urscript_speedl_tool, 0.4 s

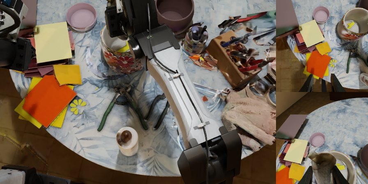R -60 612 440, -41 57 71, 91 17 39, 35. L -265 577 304, 12 87 48, 97 -1 -22, 32. Camera 870, 0 94 33, 100 0 0

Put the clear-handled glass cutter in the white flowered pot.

speedl(in_tool([-0.030, -0.008, 0.107, -0.03, 0.04, 0.06]), a=5) # right
rq_move(255) # right
speedl(in_tool([0.000, 0.000, 0.000, 0.00, 0.00, 0.00]), a=5) # left
rq_move(167) # left
